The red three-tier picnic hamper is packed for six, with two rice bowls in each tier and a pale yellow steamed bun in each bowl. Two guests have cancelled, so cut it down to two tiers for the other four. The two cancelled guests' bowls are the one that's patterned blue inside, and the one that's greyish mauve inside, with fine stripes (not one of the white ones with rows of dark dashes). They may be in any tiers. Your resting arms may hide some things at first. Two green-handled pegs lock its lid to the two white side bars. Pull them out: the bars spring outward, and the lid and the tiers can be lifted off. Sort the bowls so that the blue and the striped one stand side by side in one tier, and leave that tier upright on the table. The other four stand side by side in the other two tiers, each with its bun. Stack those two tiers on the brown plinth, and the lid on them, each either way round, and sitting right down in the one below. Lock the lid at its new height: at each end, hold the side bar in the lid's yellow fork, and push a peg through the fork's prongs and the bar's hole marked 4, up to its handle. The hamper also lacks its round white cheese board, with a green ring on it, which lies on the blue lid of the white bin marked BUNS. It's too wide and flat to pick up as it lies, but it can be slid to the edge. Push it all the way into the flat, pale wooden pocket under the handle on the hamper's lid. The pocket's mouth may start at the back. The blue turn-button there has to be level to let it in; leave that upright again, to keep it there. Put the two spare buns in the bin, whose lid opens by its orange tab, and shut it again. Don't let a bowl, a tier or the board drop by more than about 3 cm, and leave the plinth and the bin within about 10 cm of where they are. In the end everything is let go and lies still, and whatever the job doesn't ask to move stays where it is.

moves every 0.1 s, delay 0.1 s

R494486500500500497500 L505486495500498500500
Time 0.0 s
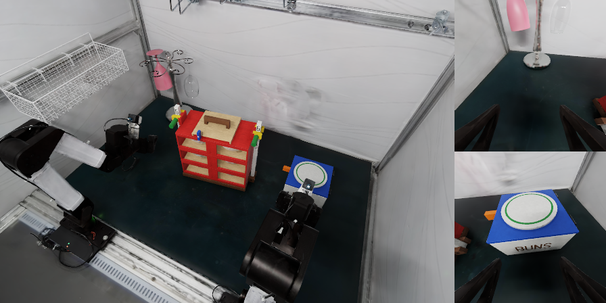C547 R567686362539547579588505453094 L419678435522536591597503476093

R487473500499501495500 L511473490500497500500
R480452502500501492500 L515456485501495502500
R479439503500503490500 L515444485502494503500
R483434506500504491500 L509444482501493507500
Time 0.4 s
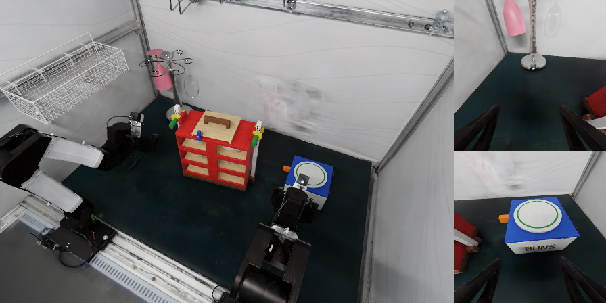C547 R560674363540544581589501455094 L425667431522534592597504475093

R486436506499506492500 L504452478498493511500
R488441507498506496500 L500455474496493512500
R488444508497505498500 L499454472496494510500
R488444510496505502500 L499451471494495503500
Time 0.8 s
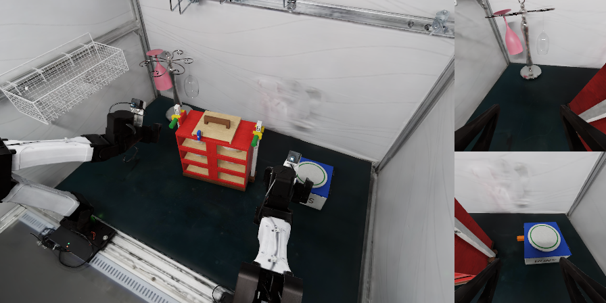C547 R553650369544539581589495455094 L431647423518534592597511477093

R486443511495504504500 L500449470492496496500
R484449510493503507500 L507452469488498490500
R483460509490502510500 L513457467484500486500
R481478505487501510500 L519473467483502491500
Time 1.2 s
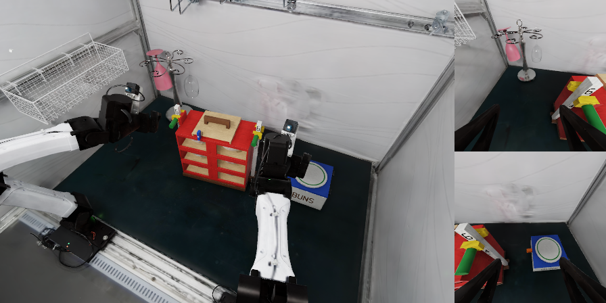C547 R547630376541542581589499455094 L437628415524538589597497475093

R478487501486501510500 L524489469482503497500
R477492499487500509500 L528502469482505503500
R485495497490501506500 L517507478486503505500
R479498496492500504500 L514506479489502507500
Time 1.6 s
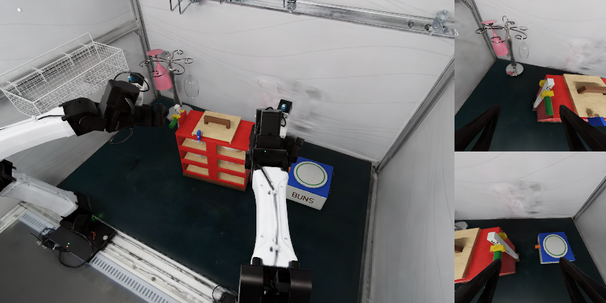C547 R541626378536552577590502457094 L446626407530550582595493470093

R473501497493498503500 L513505481491501508500
R467499500495497502500 L518503480492502509500
R473495501497498501500 L513503485494501509500
R481496500498498501500 L504502490496498507500
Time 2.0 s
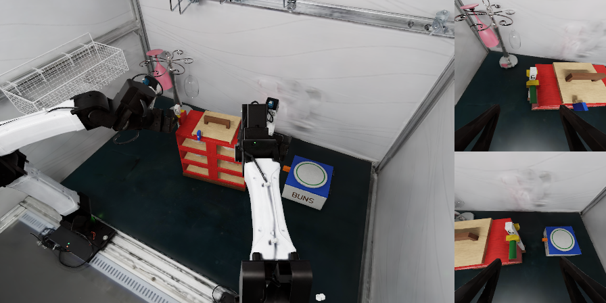C547 R530628378530559575593501463094 L454628402529559575594497466093

R487496500498498500500 L498500494497496506500
R489497500498498500500 L496498496498496504500
R489496501498498500500 L496497498499496503500
R490496502499498501500 L496497498500497503500
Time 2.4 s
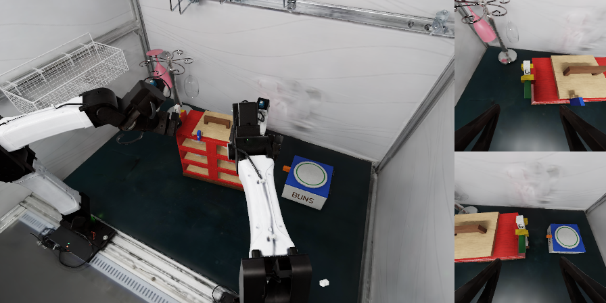C547 R526629378527562574594500466094 L455630400526564573595499467093

R491495502499498501500 L497496498501497503500
R492495501 L498495499501497503500
R491495502499497502500 L497494500501498502500
R490495502498496502500 L496494500
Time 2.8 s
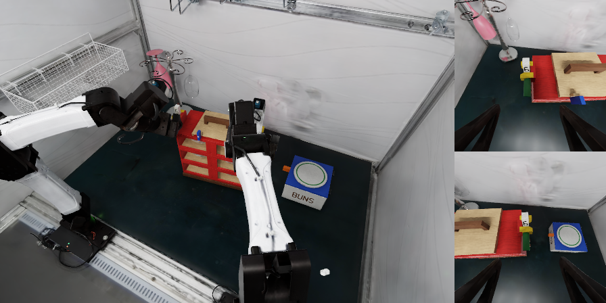C547 R524630378525564573595499468094 L456630399524565572595501468093

R493494502498497502500 L496494500
R495494502 L496493500
R496495501 L497494501
R497494501 L498496501
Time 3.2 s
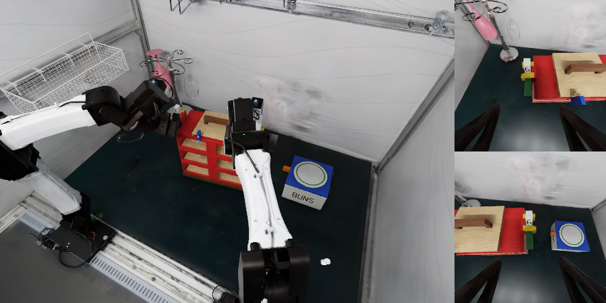C547 R523630378523566571595500469094 L455629399523565573595501469093

R497493501
R497493501
R498494501
R498497501
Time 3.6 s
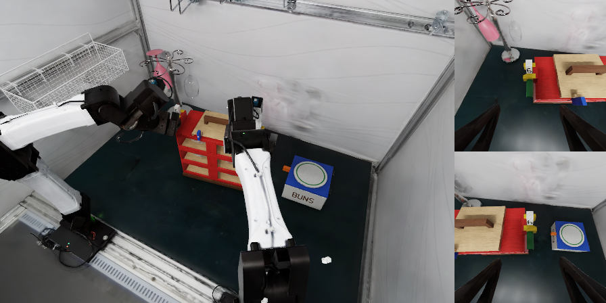C547 R522629379522566572595500470094 L454629400522564573595502470093

hold
hold
hold
hold
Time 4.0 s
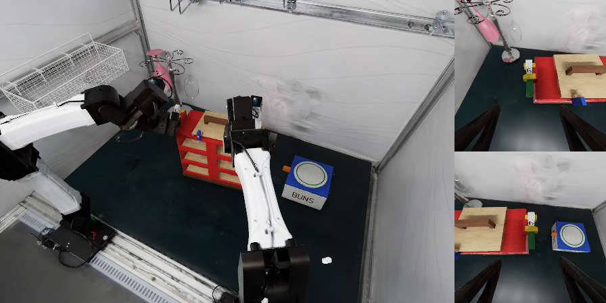C547 R522629379522566572595500470094 L454629400522564573595502470093

hold
R503503505501500500495 L501505505500499499495
R506507509501500499495 L502509511500499499495
R508511514501500499495 L504514515500499499495
R508514517502500498495 L505520517499500500495
R509517518501500498495 L505523518498501500495
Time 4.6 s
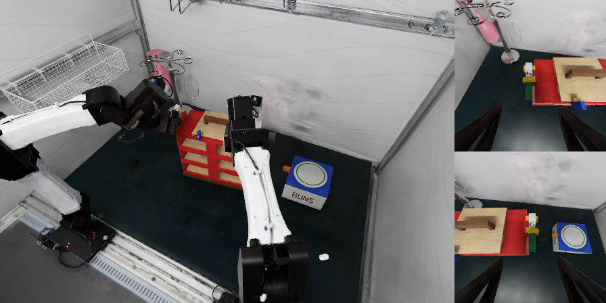C547 R523630381522565572595501470087 L455630402522563575596501472085

R508518517501500498495 L507522517498502500495
R507513514501500499495 L507517512498502499495
R507511512502500499495 L507515510499503499495
R506510511502499499495 L506515508498503500495
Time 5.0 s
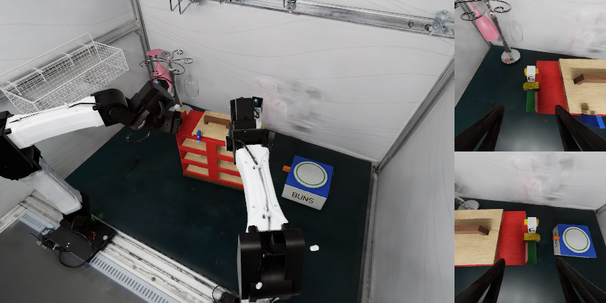C547 R524634385523565572595500470080 L456634407521563575596500472078

R506511511501499499495 L505515509498502500495
R506511509500500499495 L504514508498502500495
R505511509500500499495 L504515507498502500495
R505510508501500499495 L503515507498502501495
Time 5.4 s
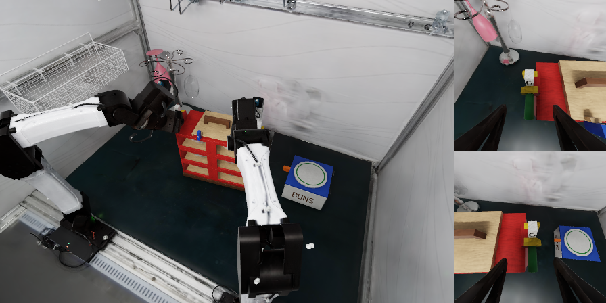C547 R524636388523565572595500470074 L457636409522563575596500472071

R506509509501500499495 L504515507498502501495
R506509507501500498495 L503514507498502501495
R506509505500500498495 L502513504498502501495
R505508503500500499495 L501511503498502500495
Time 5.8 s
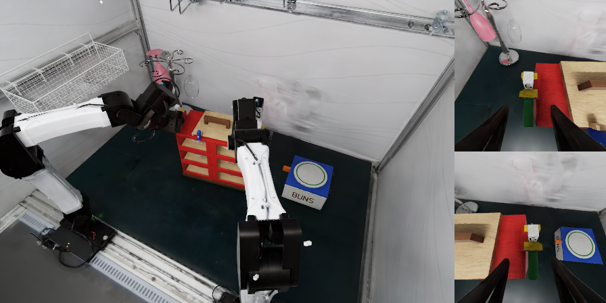C547 R525637390523565573595500470067 L458637411522563575596500472064

R505507502500500499495 L501510501498502500495
R505507502500500499495 L500510501498502501495
R504507502500500499495 L500510501498502501495
R504507502500500499495 L500510501498502501495
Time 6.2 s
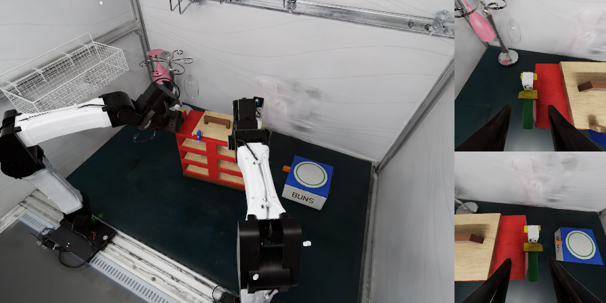C547 R525637390523564573595500470061 L458638411522563575596500472056

R503506501500500499495 L500508501498502501495
R502503501500500499495 L500504500499501500495
R501501501500499499495 L501501500500501500495
R500499501500500500495 L500501500500500500495
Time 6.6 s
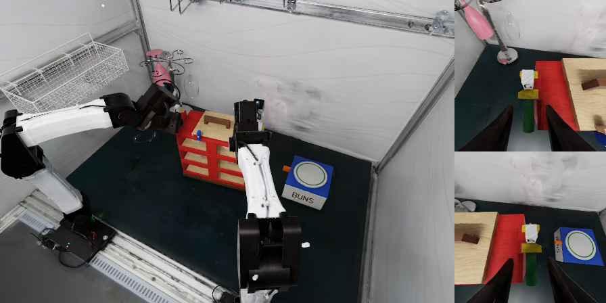C547 R526639390523564573595499470054 L458640411523564573595500470049

R500500500500500500495 L500500500500500500495
R500500499500500500495 L499499500500500500495
R500500499500500500495 L499499500500500500495
R500500499500500500495 L499499500500500500495
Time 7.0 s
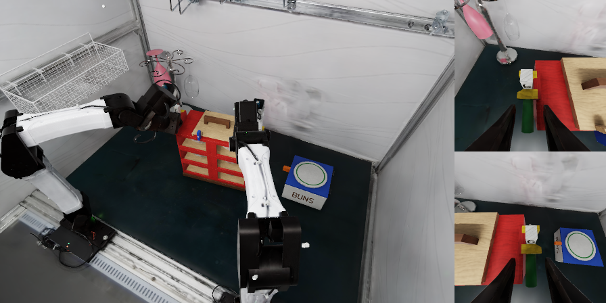C547 R526639390523564573595499470047 L458640411523564573595500470041

R500500499500500500495 L499499500500500500495
R500500499500500500495 L499499500500500500495
R500500499500500500495 L499499500500500500495
R500499499500500500495 L500499500500500500495
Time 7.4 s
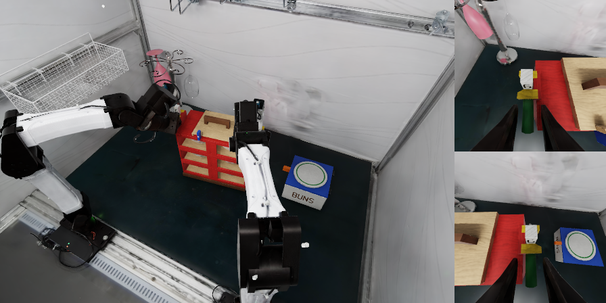C547 R526639390523565573595499470041 L458640411523564573595500470035

R500499500500500500495 L500499500500500500495
R500498500500500500495 L500499500500500500495
R500498500500500500495 L500499500500500500495
R500498500500500500495 L500499500500500500495
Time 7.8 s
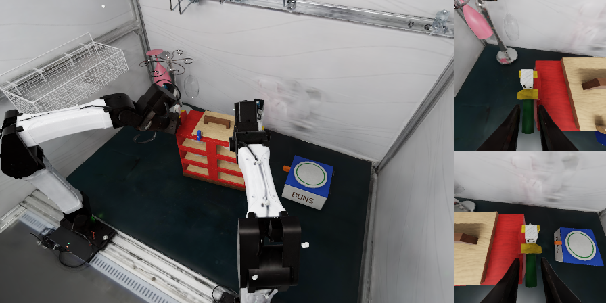C547 R526639390523565573595499470034 L458640411523564573595500470028

R500498500500500500495 L500499499500500500495
R500499500500500500495 L500499500500500500495
R500498500500500500495 L500499500500500500495
R500498500500500500495 L500499500500500500495
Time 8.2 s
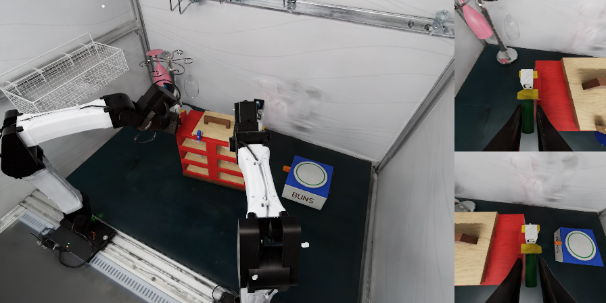C547 R526639390523565573595499470027 L458640411523564573595500470019

R500498500500500500495 L500499500500500500495
R500498500500500500495 L500499500500500499495
R500499500500500500495 L500499500500500499495
R500499500500500500495 L501499499500500499495
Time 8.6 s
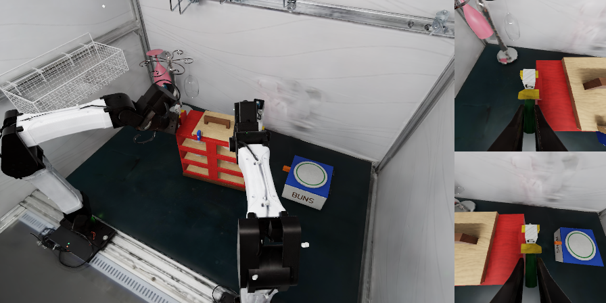C547 R526639390523565573595499470021 L458640411522565573595501470016

R500499500500500500495 L501499499500500499495
R500499500500500500495 L501499499500500499495
R500499500500500500495 L501499499500500499509
R500500500500500500495
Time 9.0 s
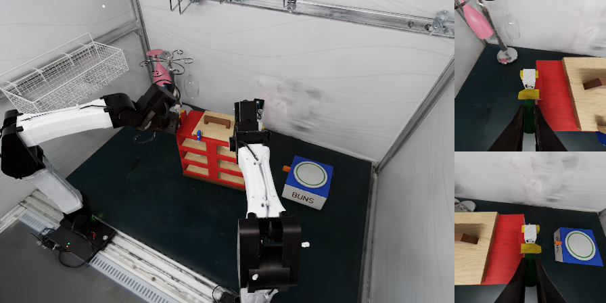C547 R526639390523565573595499470016 L458640411522565573595501470015

R499500500500500500495
R499500500501500500495
R499500500501500500509
hold
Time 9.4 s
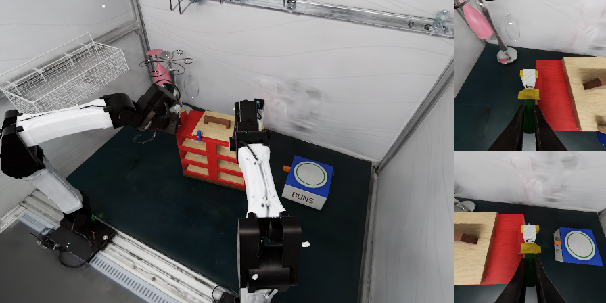C547 R526639390523565573595499470016 L458640411522565573595501470016

hold
hold
hold
hold
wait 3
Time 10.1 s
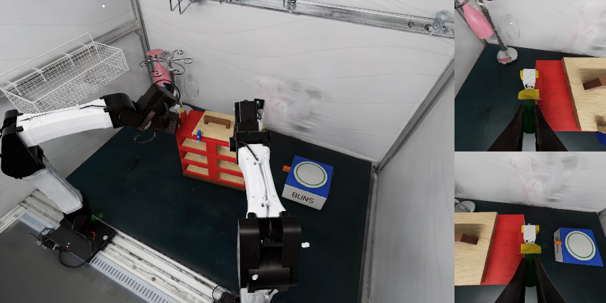C547 R526639390523564573595499470016 L458640411522565573595500470016

hold
hold
hold
R499500497 L499500498
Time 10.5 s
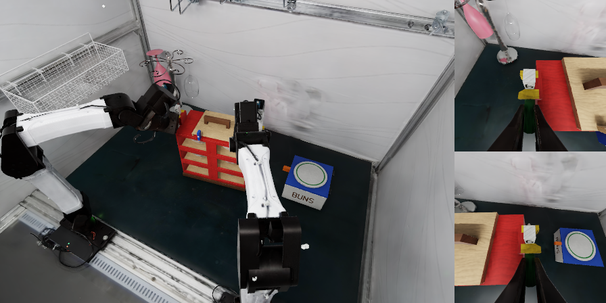C547 R526639390523564573595499470016 L458640411523565573595500470016

R498501494 L499500495
R498501494 L499500495
R497501493 L497501493
R496502492 L497502491
R495502491 L496502489
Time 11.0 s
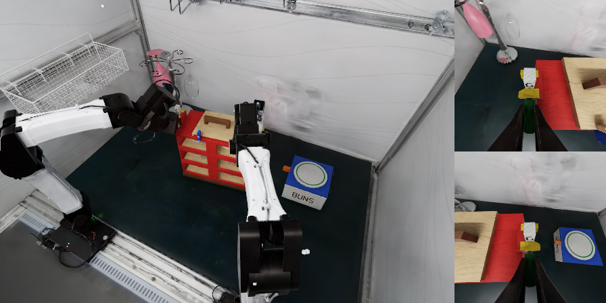C547 R526639388524563574595499470016 L458640410524565573595499470016

R495502490 L496502489
R495502490 L495502489
R495502489 L495502489
R495502491 L496502491
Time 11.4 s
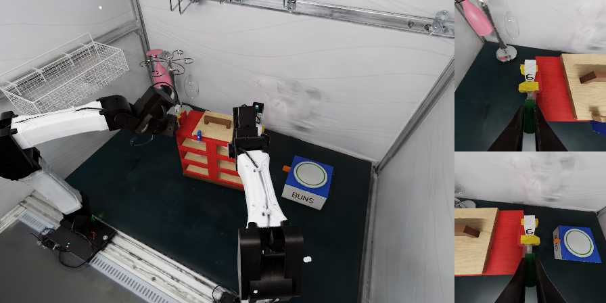C547 R525639386524563574595499470016 L457640407524565572595498470016

R495502490 L496502491
R495502490 L495503490
R495502491 L495502491
R495501490 L495502490
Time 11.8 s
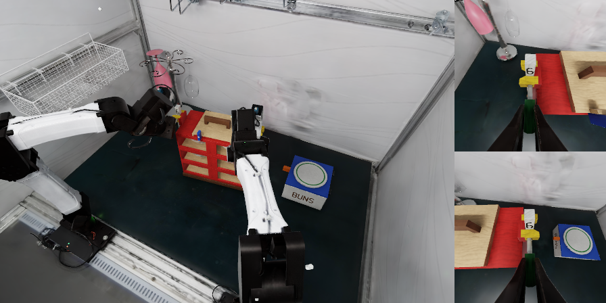C547 R525639384524563574595499470016 L456640405524565572595498470016

R495502490 L495502490
R495502490 L495503491
R495502489 L495503491
R495502489 L495503491
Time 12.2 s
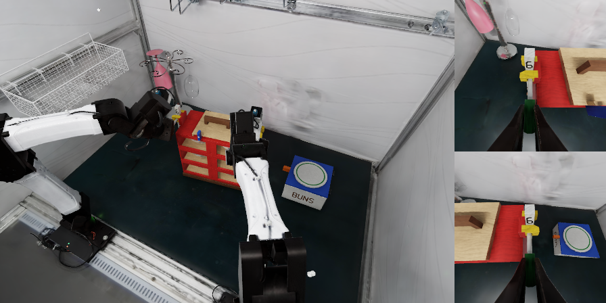C547 R524639382524563574595499470016 L455640402524565572595498470016

R495502489 L496503491
R495502489 L496503491
R495502489 L495503491
R496502490 L495503491
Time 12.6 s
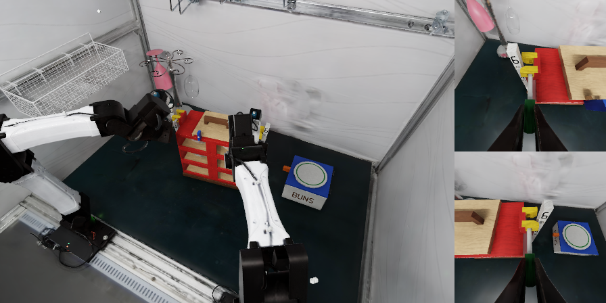C547 R523639379524563574595499470016 L455640400524564573596497471016

R495502489 L495503490
R495502489 L495503490501500503500
R496502489 L494503492501499503500
R497502489 L493504493501499504500
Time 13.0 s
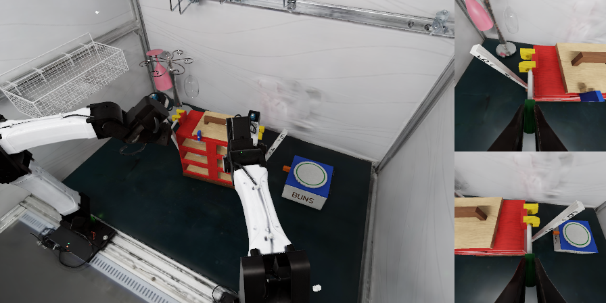C547 R522639377523562575596500471016 L455639397526564572595496469016

R498503488 L491505493502498504500
R498504489497501500500 L490506494502498505500
R499504492497501500500 L490506497502498505500
R500504494497501500500 L490505500502497505500
